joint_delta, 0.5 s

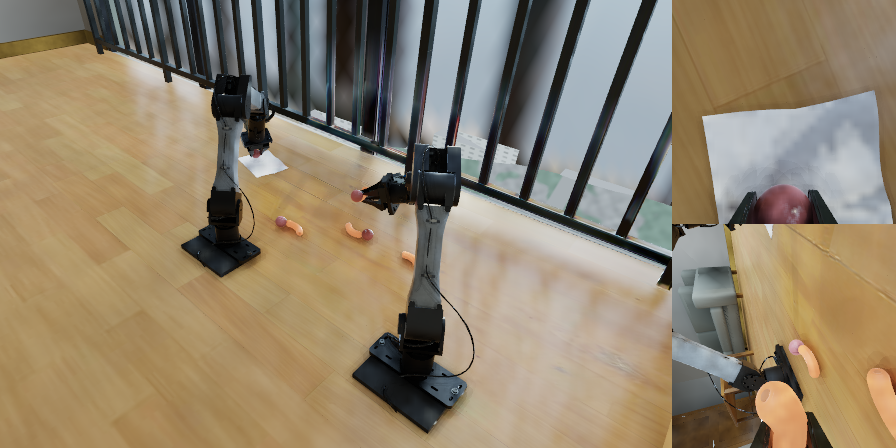R joints 34 127 88 -15 -67 39, 317 91 113, -33 89 -31, 8 -30 -95, 20. L joints 38 127 95 -36 -10 -27, 378 644 34, 17 37 -91, 92 -39 1, 32. Camera -545 -564 788, 61 54 -58, 67 -75 1

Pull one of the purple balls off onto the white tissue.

R500500500500500500480 L509504483507490495468
